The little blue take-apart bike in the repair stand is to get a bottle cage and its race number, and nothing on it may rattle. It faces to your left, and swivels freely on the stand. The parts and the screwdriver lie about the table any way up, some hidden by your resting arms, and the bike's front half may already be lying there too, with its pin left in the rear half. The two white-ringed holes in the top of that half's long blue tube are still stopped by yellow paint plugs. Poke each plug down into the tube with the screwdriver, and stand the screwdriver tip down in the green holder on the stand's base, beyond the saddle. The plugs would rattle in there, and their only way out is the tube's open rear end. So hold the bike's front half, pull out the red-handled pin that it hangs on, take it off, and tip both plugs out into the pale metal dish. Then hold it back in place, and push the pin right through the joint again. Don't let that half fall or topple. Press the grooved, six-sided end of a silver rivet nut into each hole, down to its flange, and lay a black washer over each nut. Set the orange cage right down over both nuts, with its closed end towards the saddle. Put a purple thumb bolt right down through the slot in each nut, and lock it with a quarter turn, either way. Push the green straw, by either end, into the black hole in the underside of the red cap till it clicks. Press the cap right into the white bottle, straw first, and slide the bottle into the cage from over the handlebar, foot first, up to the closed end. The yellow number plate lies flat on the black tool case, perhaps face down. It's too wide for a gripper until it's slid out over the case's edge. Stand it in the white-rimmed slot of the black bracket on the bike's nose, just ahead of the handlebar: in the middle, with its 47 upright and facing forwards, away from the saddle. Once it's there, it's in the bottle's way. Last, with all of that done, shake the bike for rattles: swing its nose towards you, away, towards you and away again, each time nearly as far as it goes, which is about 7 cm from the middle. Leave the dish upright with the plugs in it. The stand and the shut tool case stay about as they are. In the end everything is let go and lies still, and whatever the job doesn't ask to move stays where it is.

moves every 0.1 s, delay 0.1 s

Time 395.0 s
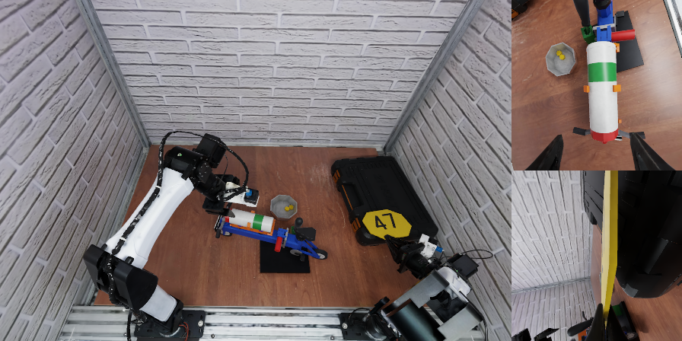C551 R608693337461527588507596473003 L488662346545589509473523407061

R506497504499500496498
R507497504500500495498
R506497504501500495498
R505498503501500496498
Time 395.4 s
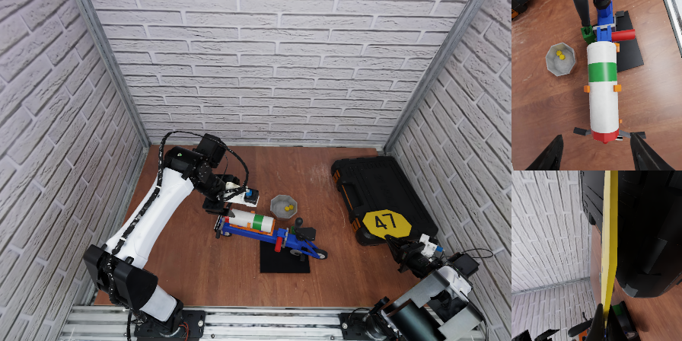C551 R609692338461529587508596472003 L488662346545589509473523407061

R503500502
R502500501
hold
hold
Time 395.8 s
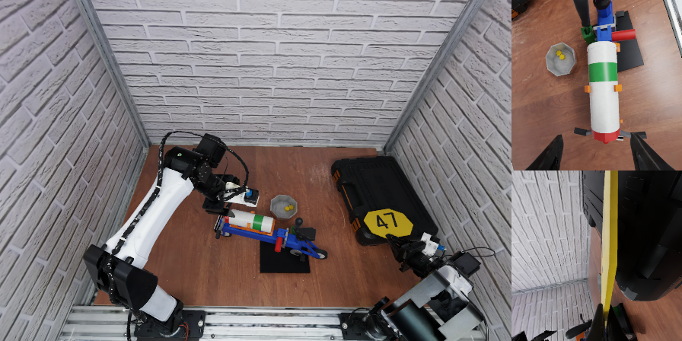C551 R609692338462529588510596472003 L488662346545589509473523407061

hold
R500491500 L502500503496495498500
R500482500 L504501507491489496500
R494474505505495493498 L507501513484481493494
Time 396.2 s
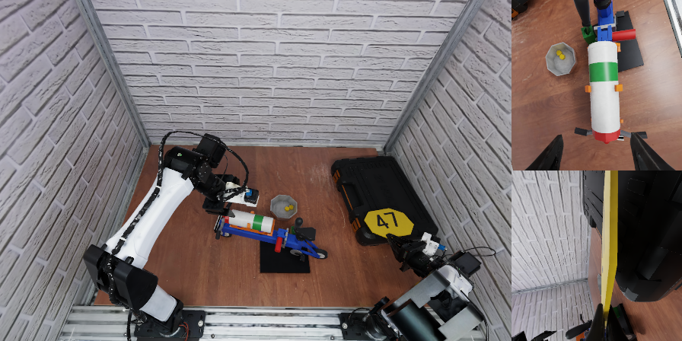C551 R610691339462529588511596473003 L488662347545589509476522406061

R486470509510490487498 L511502518479475491494
R478477513515485481498 L513503520475472489493
R476481516519483478498 L513503519472470488500
R477483518523483474498 L513500519471469488495
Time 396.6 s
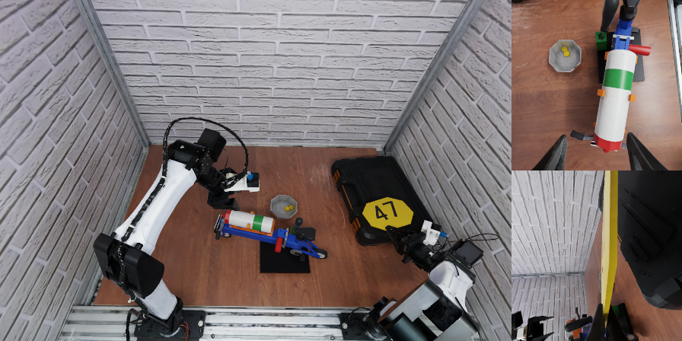C551 R605683343455527585530594486003 L490663353551586504502503400053

R476485519525482473498 L513499519471469488500
R475486519526483472498 L513498518470469487493
R475485520527483472498 L512498518470469487494
R474486520528484471498 L511497519470469487495
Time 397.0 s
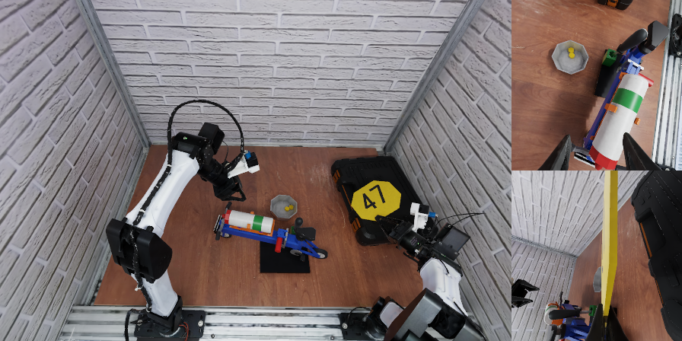C551 R596678349443520580553583516003 L492663359560580499531476408044

R474487521529486471498 L511496520470470487500
R473489522530487471498 L511495522470470487493
R473489523531488472498 L511495523470470487494
R472489523533489472498 L510495523469471487495
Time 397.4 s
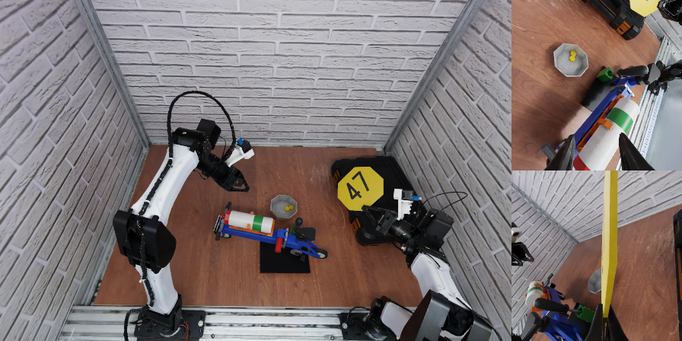C551 R585674356433516572565559548003 L494662364568573497552449431037

R471488524534490473498 L510494523469471487500
R469486524536491473498 L509493525469471487494
R468484525538492474498 L510493524469472487495
R466481527540493475498 L511493525468472487500
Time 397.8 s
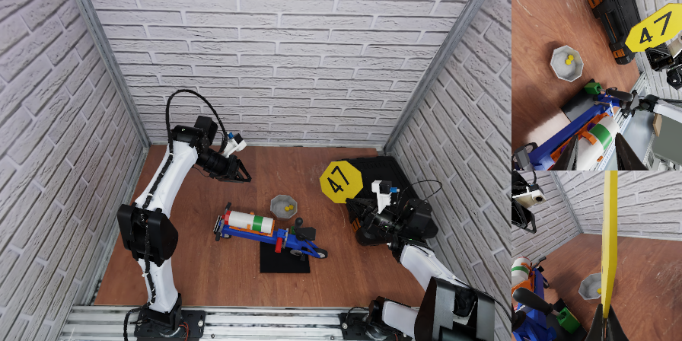C551 R572674362425513564565526571003 L495660370576565498560428466031

R465479528541494476498 L512493526468473488500
R463480527542494477498 L514494526467473488500
R463481526542495478498 L516494526467474489500
R461483526543495479498 L520496526466474490500
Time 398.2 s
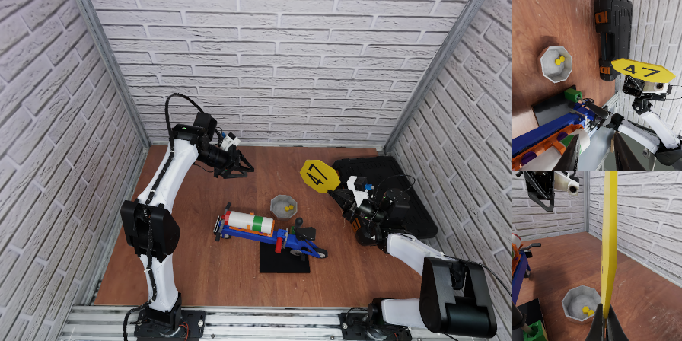C551 R558671369418508557556484582003 L498658376582557501557418507031

R460485526543495480498 L525498527466474490500
R459486525543495481498 L530500527465475491500
R459487524543496482498 L535501526465476492500
R475488517532499488498 L527502521474483494500
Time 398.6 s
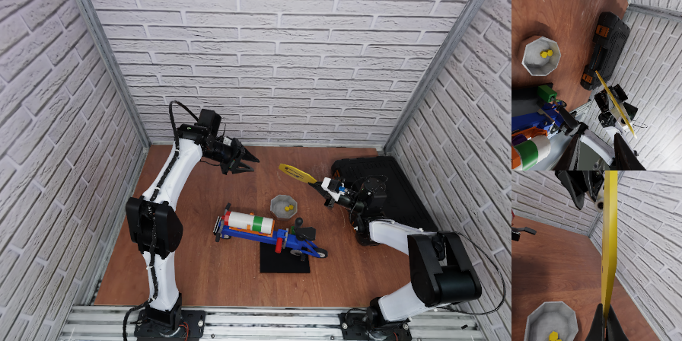C551 R544670375413504550541449576003 L503657381585552505546421542031

R490491511520502493498 L516503515484489496500
R503493506511504497498 L507502510492493498500
R505495506506504499498 L505502508496496499500
R505495506504504500498 L504503507
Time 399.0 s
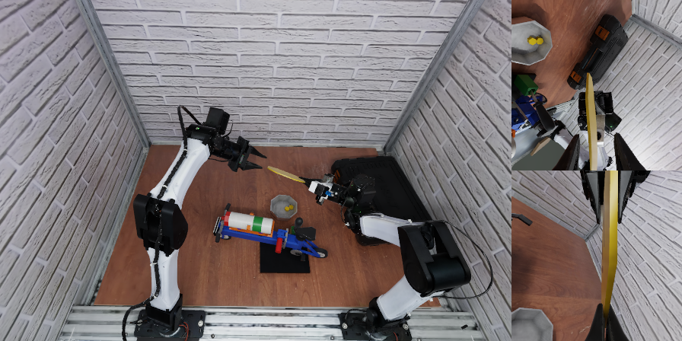C551 R538668377412502547533431565003 L508657384586550506537429560031

R504496505503504500498 L504504506
R504497504502503501498 L503504506
R503498503 L502504505
R502499502 L501503503
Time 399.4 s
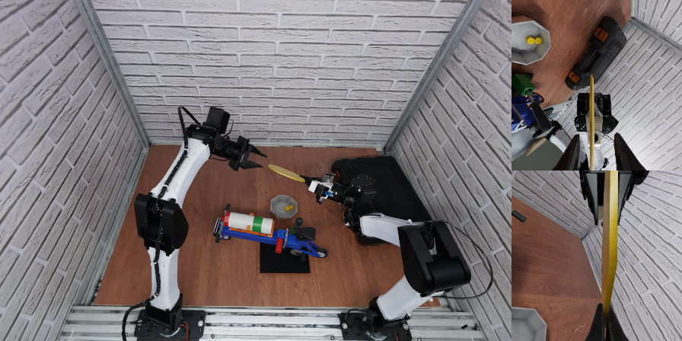C551 R538667378413500549535429561003 L509657385587550506536430561031

R502501501 L501501502
R502503501
R502503501
R501503500
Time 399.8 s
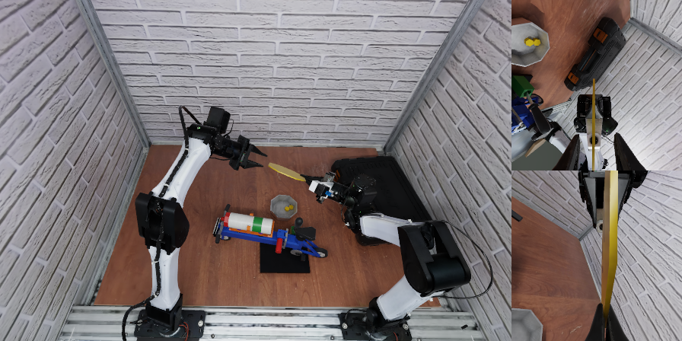C551 R539667379413499550535429560003 L509657386587550507536429561031

R500502500
hold
hold
hold
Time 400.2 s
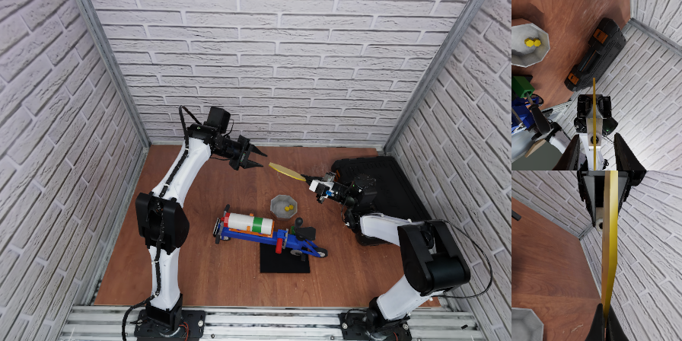C551 R539667379413499550536429561003 L509657386586550507536429561031

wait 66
L506505500
L512508501501500500500
L514511502
L514510503
L510507505
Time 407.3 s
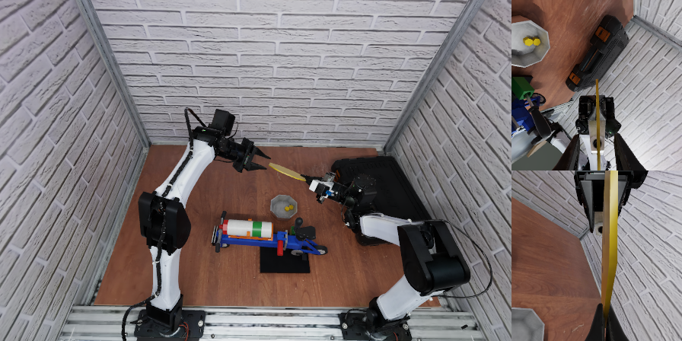C551 R539667379413500550536430561003 L513660385586550505537429560031

L508506506501497501500
L505506505
L505506505
L505507504
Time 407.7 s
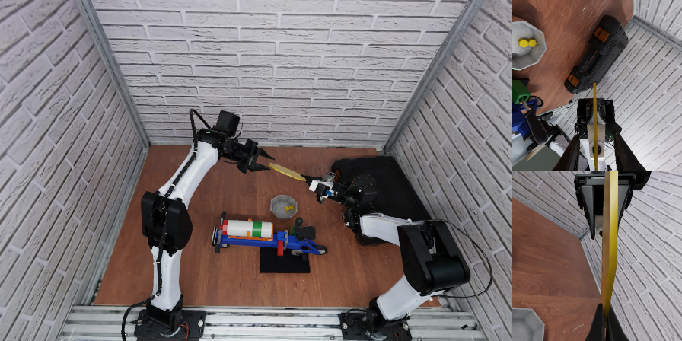C551 R539667379413500550536430561003 L515661385586550507537429560031

L506508505
L506509504
L504507504
L502506503
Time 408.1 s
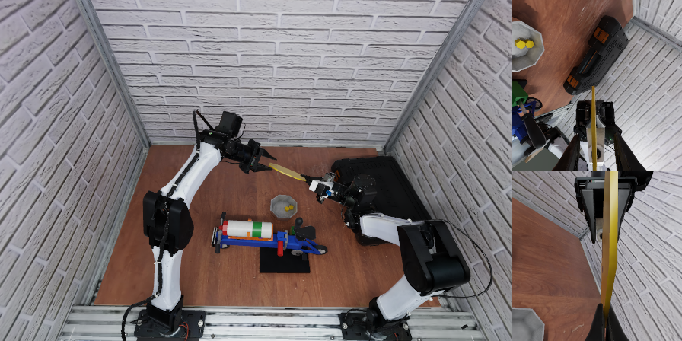C551 R539667379413500550536430561003 L517662386586551507537429560031

L500505503
L500504503
L500504502
L500504502
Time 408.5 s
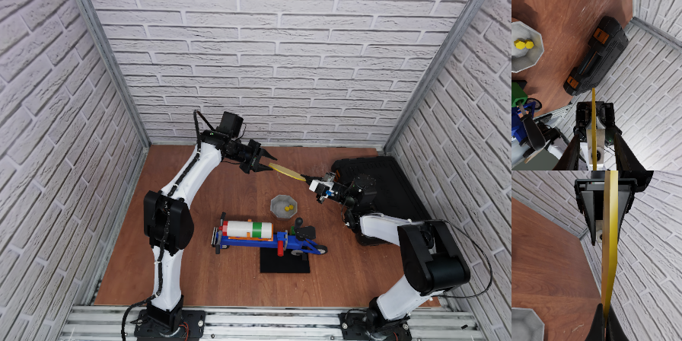C551 R539667379413500550536430562003 L517662386586551507537429560031

L500504502
L500502501
hold
L500500500500500500469
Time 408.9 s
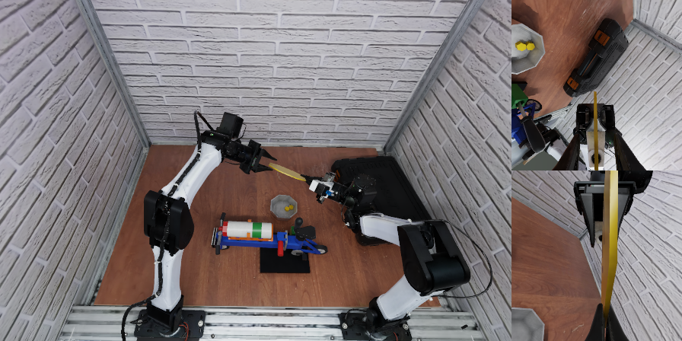C551 R539667379413500550536430562003 L517663386586551508536429561031

L500500500500500500469
L500500500500501500489
hold
hold
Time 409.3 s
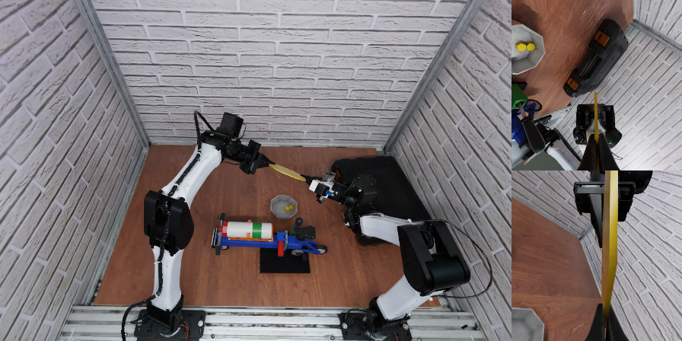C551 R539667379413500550536430562003 L517663386586551508536429561003

hold
hold
hold
hold
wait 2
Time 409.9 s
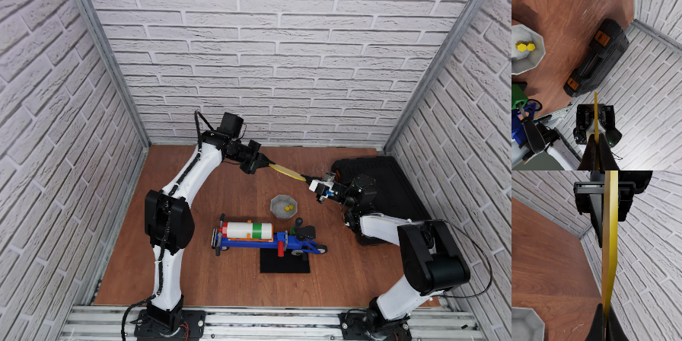C551 R539667379413500550536430562003 L517663387586551507537430561003

L500499499
L500499499
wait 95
R500500500500500500524 L482495497508499509498
R500500500500500500524 L464491493515498519498
R514500493498501500517 L446488489523498526498
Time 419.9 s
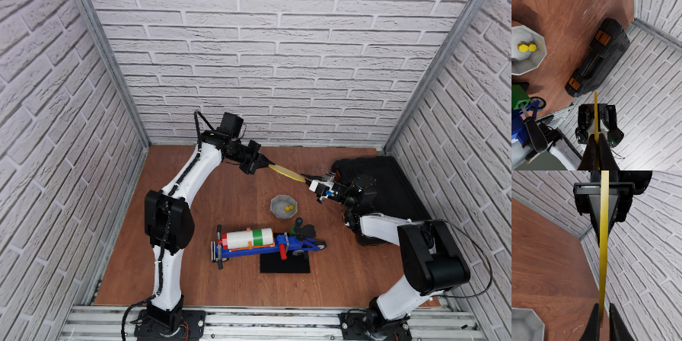C551 R538667378413499549535430562025 L515663385584554508541429557003

R530501488496503500500 L434486488528499530498
R522492500487509504511 L424492484528500532498
R500483511477511508510 L424496484529502532498
R477487519468512511508 L430494480528504533498
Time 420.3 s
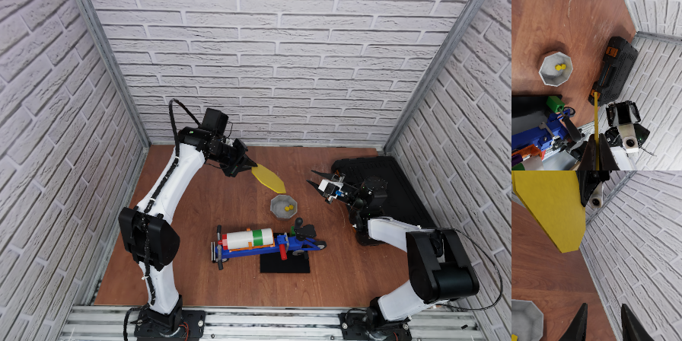C551 R545662378416498554542435563036 L496656377568569523561429535003

R471492526462515512500 L435487477528505533498
R476507524459518512510 L441479472526504534498
R481518521457520512508 L444476468523502534498
R485527515457521512508 L447479463519500536498
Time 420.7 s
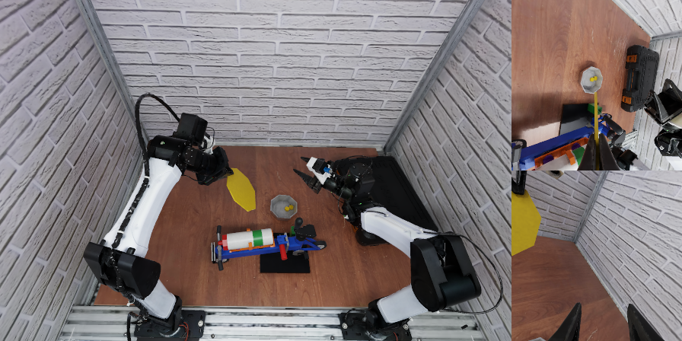C551 R533656383422505563557463574046 L479648365549578539581443511003

R486529511457522511505 L449483460516498537498
R488531506458523510509 L460504458511498539498
R490533502459524508507 L467520458508498540498
R495535494459525505511 L480543470504499537498
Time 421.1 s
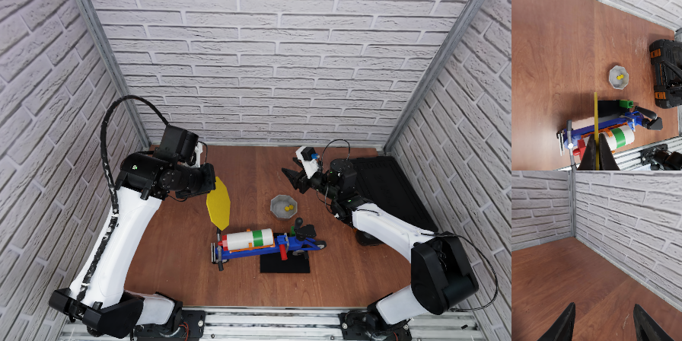C551 R526660385433521571572499569057 L470645346527584547596471498003

R499535487459526501508 L488554485503499533498
R508529474460526495513 L490538503504495523498
R515523462461525489509 L491515516507492512498
R528515447462522483509 L492494523511490504498
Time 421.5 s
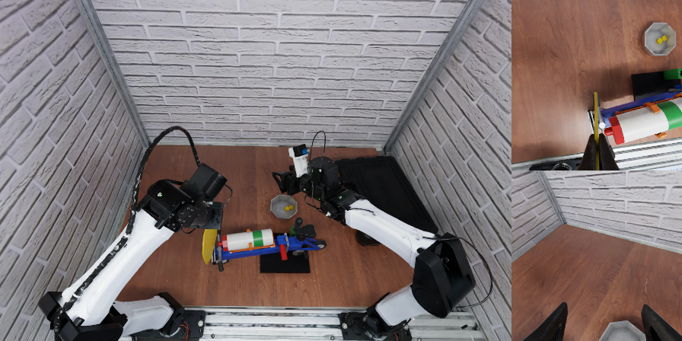C551 R522665379448546572585522548073 L469660337507591542599498489003

R538508435464520478505 L494493521510491502498
R546507426465516475500 L494495518508491501498
R550511421464512473500 L495495516507492501498
R549522419461511473500 L496497514505493501498
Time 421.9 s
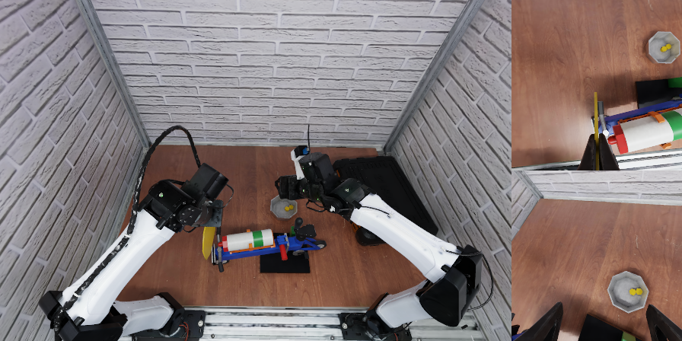C551 R527661365463568564593523529077 L468659339505589546600499492003

R546530418459512474500 L496499510503495501498
R538539421457514476500 L498500506502497501498
R531546425456515477500 L499501503
R526537445466512481500
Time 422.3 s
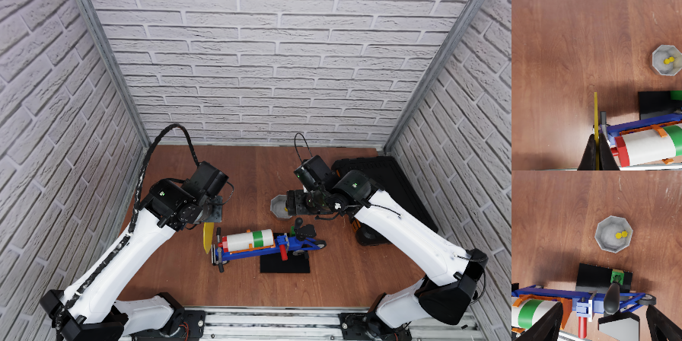C551 R535666343484592535599513510077 L467658342502586551600499498003

R521522461478507486500 L501502499
R517508476488503491500
R512502483492500494500
R510502486494499495500
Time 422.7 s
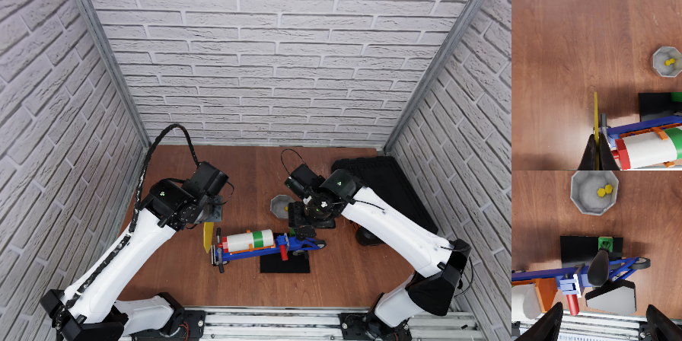C551 R538671337493597522600507501077 L467658342502586551600500498003

R509502488494498495500
R508502489495498495500
R506502492496498496500
R504502495498498497500
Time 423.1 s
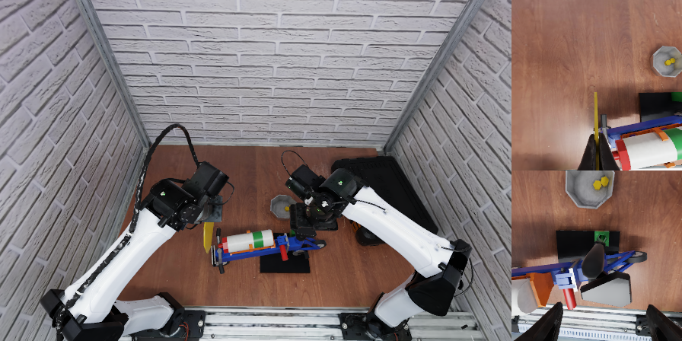C551 R539671334496598519600504500077 L467658342501586551600500498003

R502503498
R501502500
hold
R500502501
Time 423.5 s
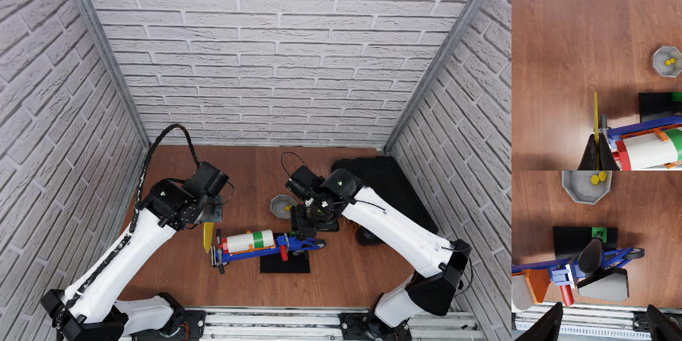C551 R540671334496598518600503501077 L467658342501586551600500498003

hold
hold
hold
hold
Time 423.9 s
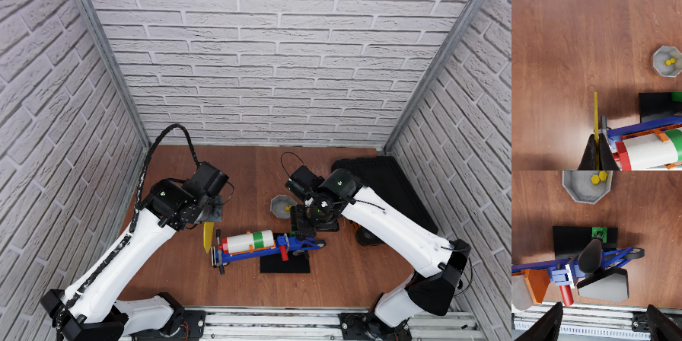C551 R540671333497598517600503502078 L467658342501586551600500498003

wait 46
R500502500500497500500
R500505500500494500500
R500509501500488499500
R499510502500483499500
